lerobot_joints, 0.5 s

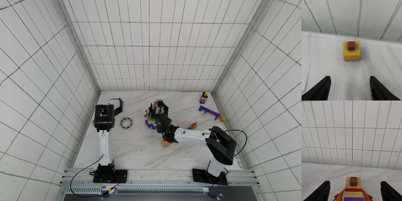R joints 62 101 59 42 50 0, 372 18 266, 99 11 0, 11 -99 -1, 73. L joints 1 135 96 -65 -55 -105, 390 450 42, -16 82 -55, 99 17 -3, 55. Camera -129 61 893, 65 0 -76, 0 -100 0
{"right_j1.pos": 61.9, "right_j2.pos": 100.7, "right_j3.pos": 58.9, "right_j4.pos": 42.3, "right_j5.pos": 49.7, "right_j6.pos": 0.1, "right_grip.pos": 79, "left_j1.pos": 1.1, "left_j2.pos": 135.4, "left_j3.pos": 96.1, "left_j4.pos": -65.1, "left_j5.pos": -55.2, "left_j6.pos": -105.2, "left_grip.pos": 59}

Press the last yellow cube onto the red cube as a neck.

{"right_j1.pos": 61.9, "right_j2.pos": 100.7, "right_j3.pos": 58.9, "right_j4.pos": 42.3, "right_j5.pos": 49.7, "right_j6.pos": 0.1, "right_grip.pos": 79, "left_j1.pos": 3.6, "left_j2.pos": 135.8, "left_j3.pos": 94.2, "left_j4.pos": -61.5, "left_j5.pos": -59.1, "left_j6.pos": -104.8, "left_grip.pos": 60}
